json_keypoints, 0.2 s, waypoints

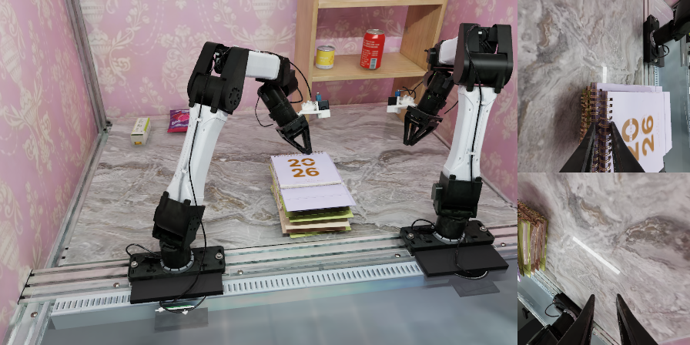R 293 -338 106, -10 37 -92, 48 -80 -37, 30. L 271 -32 115, -37 -50 -79, -90 -3 44, 21. Camera -635 224 657, 83 -12 -55, -14 -99 0
{"right": {"points": [305.3, -382.6, 217.1, 281.3, -318.1, 115.7, 305.0, -357.6, 97.1]}, "left": {"points": [315.8, 26.9, 209.1, 252.7, -33.1, 124.0, 289.6, -31.9, 105.7]}}

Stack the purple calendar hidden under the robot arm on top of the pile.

{"right": {"points": [305.3, -382.6, 217.3, 281.3, -318.2, 115.9, 304.9, -357.4, 97.4]}, "left": {"points": [318.0, 26.1, 211.4, 253.7, -34.1, 126.2, 298.7, -32.7, 105.6]}}
